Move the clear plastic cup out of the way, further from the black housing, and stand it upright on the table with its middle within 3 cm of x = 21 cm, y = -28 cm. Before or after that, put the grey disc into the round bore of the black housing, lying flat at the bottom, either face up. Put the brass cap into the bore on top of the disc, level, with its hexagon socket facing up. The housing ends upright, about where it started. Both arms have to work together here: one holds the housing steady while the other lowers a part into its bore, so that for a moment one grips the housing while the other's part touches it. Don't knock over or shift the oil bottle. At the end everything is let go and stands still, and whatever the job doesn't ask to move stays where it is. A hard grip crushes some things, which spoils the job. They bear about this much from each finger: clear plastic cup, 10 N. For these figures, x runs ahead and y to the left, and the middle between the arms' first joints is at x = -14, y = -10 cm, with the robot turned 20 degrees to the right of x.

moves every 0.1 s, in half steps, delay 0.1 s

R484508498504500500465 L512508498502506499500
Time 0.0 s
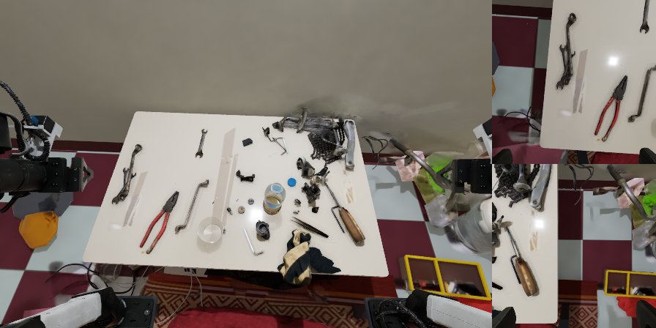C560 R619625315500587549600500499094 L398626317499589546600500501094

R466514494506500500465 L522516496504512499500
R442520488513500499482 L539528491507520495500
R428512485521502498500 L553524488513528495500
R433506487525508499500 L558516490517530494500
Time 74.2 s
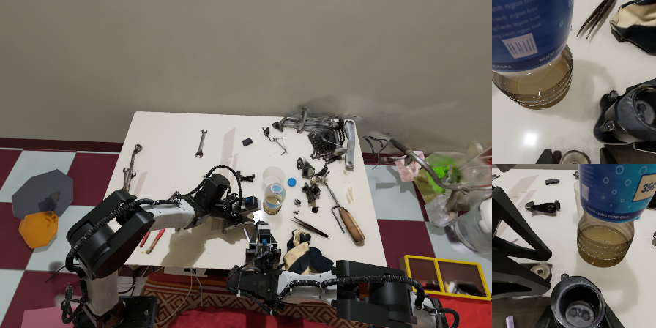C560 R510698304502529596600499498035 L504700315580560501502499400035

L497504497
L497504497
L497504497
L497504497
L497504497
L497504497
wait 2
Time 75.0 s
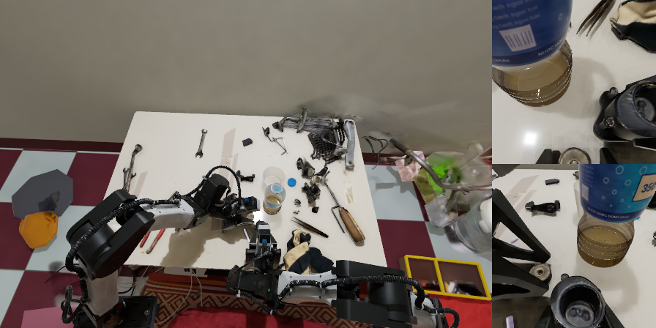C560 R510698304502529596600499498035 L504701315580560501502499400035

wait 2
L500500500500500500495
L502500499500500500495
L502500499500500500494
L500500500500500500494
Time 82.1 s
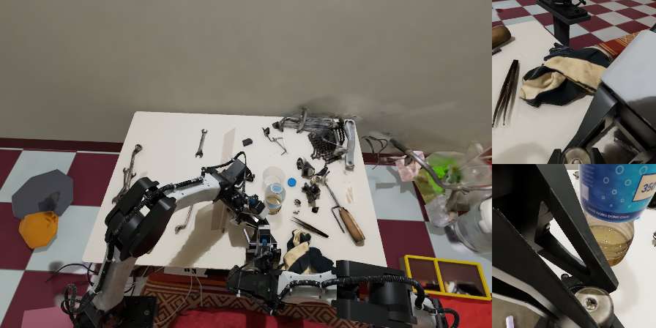C560 R510698304502529596600499498035 L513689301574537444441497419022

L491510505
L490512506500498504500
L488512509500496504500
L487512511500496504500
L487512511500496506500
L489510511502496506500
L490506506
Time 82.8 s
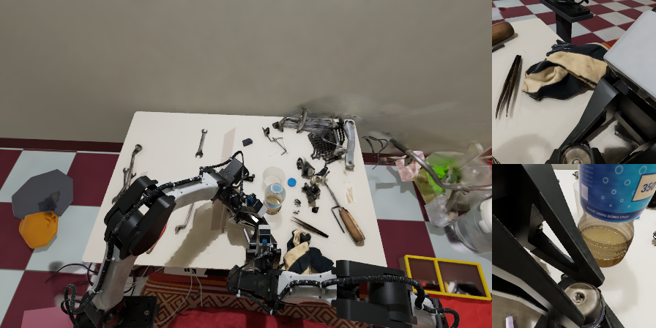C560 R510698305502529596600499498035 L512690303575537445442496419022

L491506505
L491506505
L491506505
L491506505
L491506505
L491506505
L491504504
L493504503
L493504503
L493504503
L493504503
L493504503
L493504503
L493504503
L493504503
L493504503
L491510504501498508500
L488516502501498513500
L487520501509498524500
L485526499518500536500
L489522500525500542500
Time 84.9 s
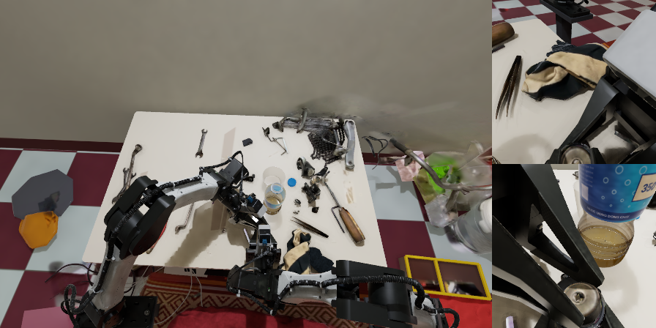C560 R510698305502529596600499498035 L512690303574538445442496419022

L493518498530502544500
L497514497526502535500
L500510496523504526500
L501508497520504518500
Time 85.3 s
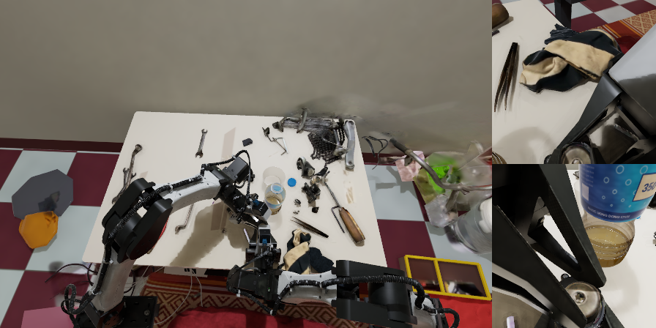C560 R510698305502529596600499498035 L512690303569551448442496419022

L503504497516506515500
L503504497516504513500
L503504497513504512500
L503504497512504510500
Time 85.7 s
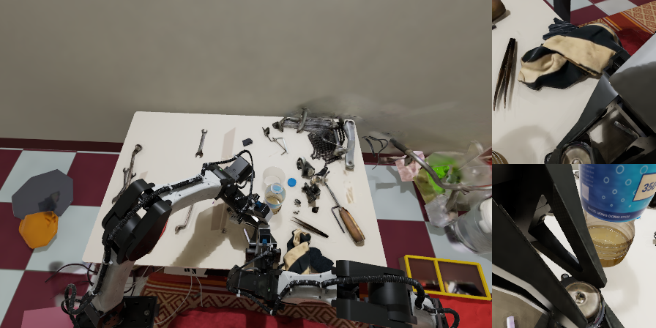C560 R510698305502529596600499498035 L512690303568553449441497419022

L503504497512504510500
L503504497512504508500
L503504497512502508500
L503504497510502509500
L503504497510502509500
L503504497510502509500
L503504497510502509500
L503504497510502509500
L503504497510502509500
L503504497510502509500
R500500500502500499525 L503504497510502509514
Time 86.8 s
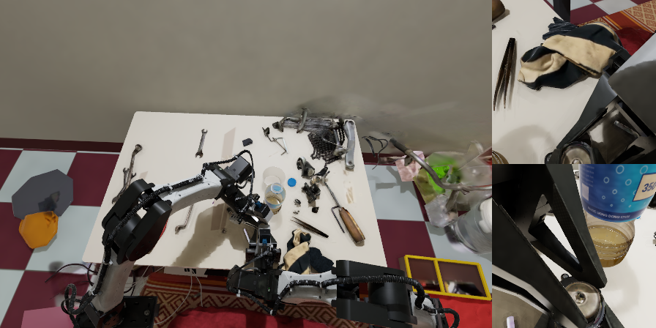C560 R510698305502529596600499498035 L512690303567554449441497419022

R502500499502500499525 L503504497510502509506
R499502498501500502514 L503504497512502508500
R499506498 L505504496510502509500
R499506498 L504504494508502510500
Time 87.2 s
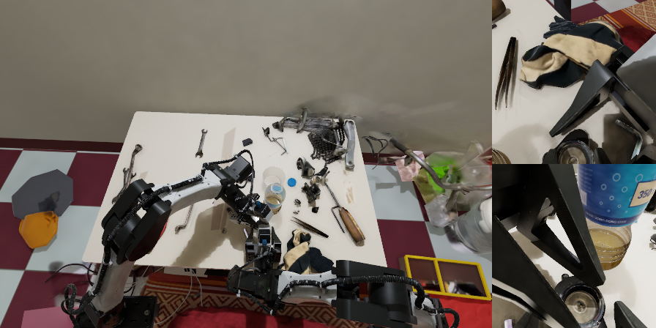C560 R511697305503527596600498498059 L512691303567555450441498419028

R500506500 L502504495507502508500
R500508500 L502504495508502510500
R499506498 L504504494508502510500
R499506498 L502504495507502508500
R499506498 L496486500507502508500
R500506500 L487470505508502510500
R498496490 L472448517508504510500
R497486482 L457428527507502508500
R498480477 L454410531
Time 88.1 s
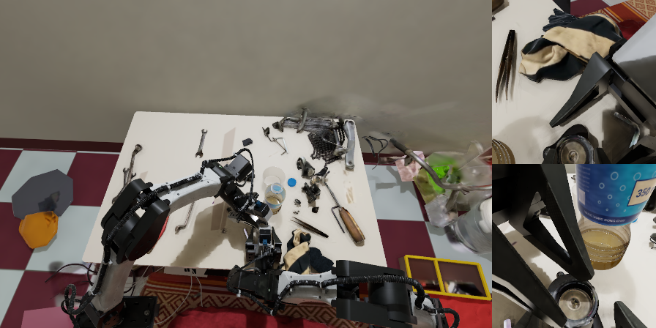C560 R511697305503528596600499497059 L508691306563561453443496418028

R497460465 L469400518502506493500
R492442458 L491394504502510484500
R491428459 L502398493502512482500
R493424466 L506404489501510480500
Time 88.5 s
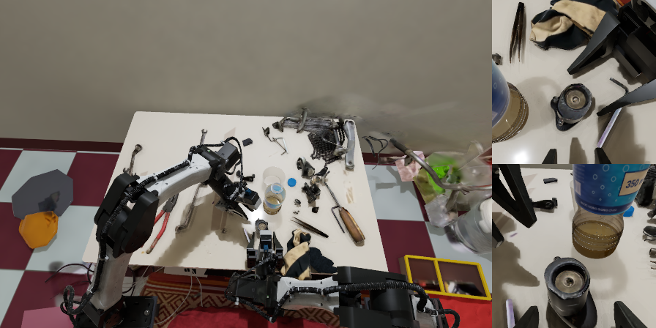C560 R511695299502529596600498498059 L500687312560565453444492418028

R500436477 L512408491503508480500
R504444483 L518416491503508480500
R505450485 L524418489505506479500
R501448485 L526420490504506477500
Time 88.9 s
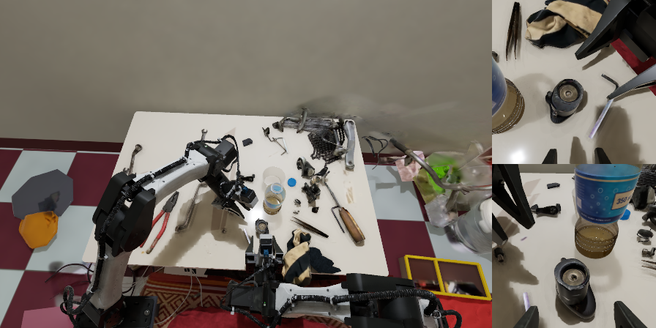C560 R511692296503530595600499498059 L498685312559565452443491418028

R496444484 L526422490504506477500
R496442484 L528422489504506477500
R496442484 L526426490504506477500
R497444486 L524436489501504480500
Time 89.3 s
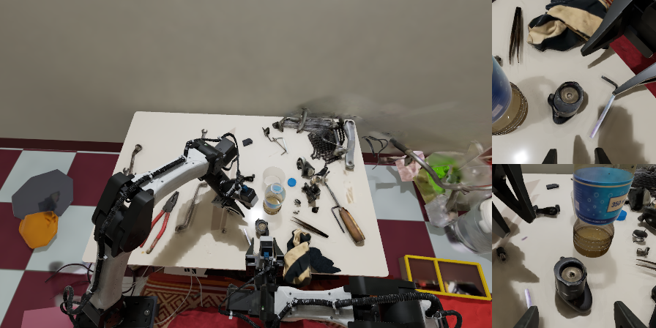C560 R511689294503531595600498497059 L499681313561564453442495419028

R498450490 L515458490499502485500
R498454494 L511484489495502491500
R499456498 L507502491495502498500
R497458497 L504508494
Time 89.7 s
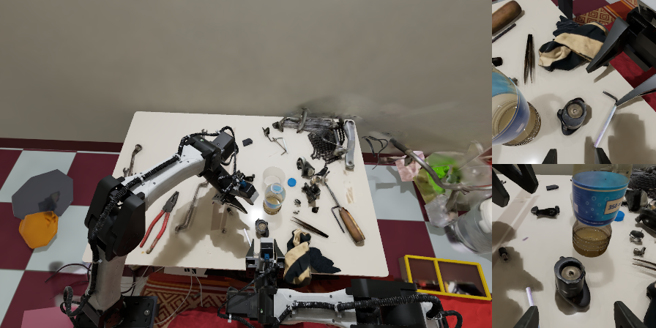C560 R511688293503531595600498497059 L500674312564560453441499419028

R495456498 L503510497
R495458498 L500510500
R495462498 L501510502
R497474499 L501510502
